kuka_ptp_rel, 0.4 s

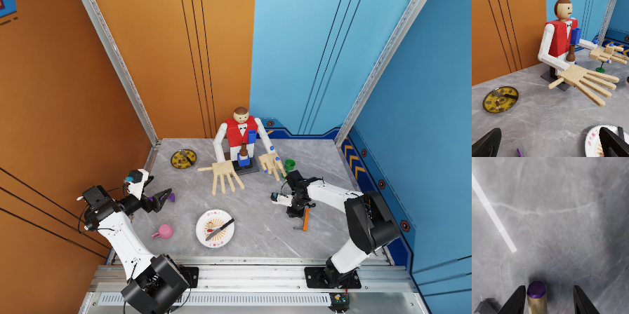R joints 21 95 54 -43 -1 -48, 267 -202 23, 6 4 -100, 93 -35 4, 45. L joints 48 59 55 -58 74 62, 249 337 285, 80 -55 -25, -57 -82 0, 94. Camera -123 55 885, 64 1 -77, 0 -100 -1

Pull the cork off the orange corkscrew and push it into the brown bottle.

R: PTP_REL {A1 0.10, A2 0.08, A3 0.09, A4 -0.20, A5 0.20, A6 0.14}
R: GRIP(46.1)
